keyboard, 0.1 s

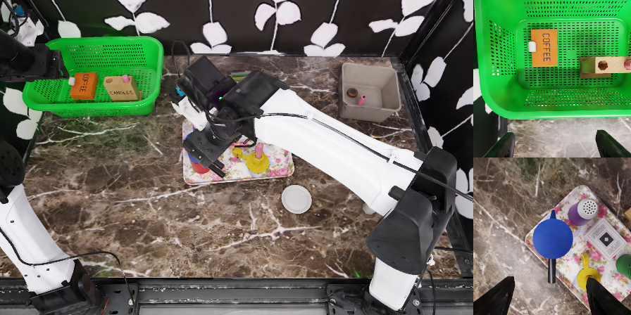R -54 540 311, -31 91 26, 64 -1 77, 73. L -440 523 479, -1 93 36, 100 -1 5, 78. Camera 719, 1 89 45, 100 -1 0

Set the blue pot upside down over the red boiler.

R> d2 r1 s2
